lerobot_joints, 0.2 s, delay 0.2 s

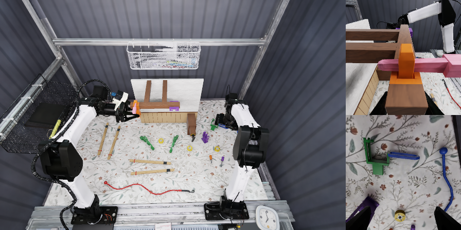R joints -8 113 94 -59 3 13, 421 -375 107, 20 -8 -98, -36 -93 1, 85. L joints -5 104 97 -53 80 60, 373 103 314, 0 -99 -16, -100 0 0, 41. Camera -131 -53 891, 64 -2 -77, -2 -100 0
{"right_j1.pos": -8.0, "right_j2.pos": 113.1, "right_j3.pos": 93.9, "right_j4.pos": -58.9, "right_j5.pos": 3.0, "right_j6.pos": 12.5, "right_grip.pos": 92, "left_j1.pos": -5.1, "left_j2.pos": 104.4, "left_j3.pos": 96.9, "left_j4.pos": -53.0, "left_j5.pos": 79.8, "left_j6.pos": 60.1, "left_grip.pos": 45}

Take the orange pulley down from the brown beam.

{"right_j1.pos": -8.0, "right_j2.pos": 113.1, "right_j3.pos": 93.9, "right_j4.pos": -58.9, "right_j5.pos": 3.0, "right_j6.pos": 12.5, "right_grip.pos": 92, "left_j1.pos": -5.0, "left_j2.pos": 104.8, "left_j3.pos": 97.4, "left_j4.pos": -53.4, "left_j5.pos": 80.0, "left_j6.pos": 60.6, "left_grip.pos": 45}
